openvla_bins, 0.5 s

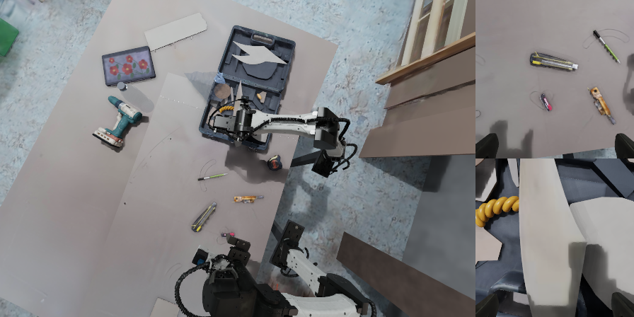R 12 -151 864, -1 -26 96, 99 12 4, 94. L -48 280 598, -42 -13 90, 45 -89 9, 94. Camera 938, 0 -9 -100

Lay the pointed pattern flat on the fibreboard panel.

129 125 143 128 128 127 255 128 128 128 128 128 128 255
